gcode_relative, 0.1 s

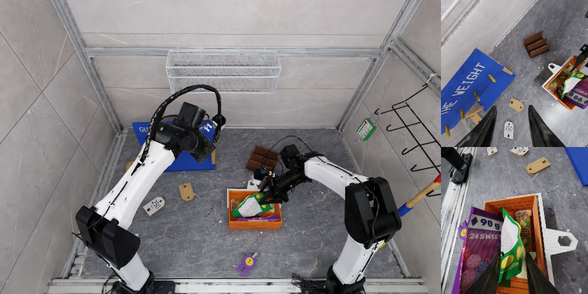R 293 -98 100, -15 67 -73, 97 -2 -22, 34. L 382 109 291, 54 -29 -79, -70 -68 -23, 46. Camera -121 65 891, 64 -1 -77, -1 -100 1

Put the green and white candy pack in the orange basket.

T1 G91 G1 X2.0 Y2.0 Z8.8 A-1.3 B1.5 C-1.1 S69.8
T2 G91 G1 X0.0 Y0.0 Z0.0 A0.0 B0.0 C0.0 S45.5
